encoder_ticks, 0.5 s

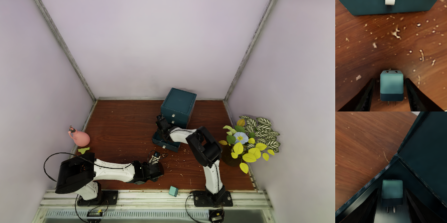R joints 37 115 69 -7 19 4, 418 -44 42, 64 10 -76, 39 -90 21, 51. L joints -75 94 43 -18 -23 -45, 151 20 21, 46 -19 -87, -41 -91 -2, 64. Camera -113 -58 898, 63 0 -77, 1 -100 1
2473,3357,2828,1973,2260,2088,51,1193,3115,2537,1838,1782,1538,64

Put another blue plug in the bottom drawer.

2487,3209,2853,1789,2245,2098,50,1197,3121,2539,1849,1790,1540,25
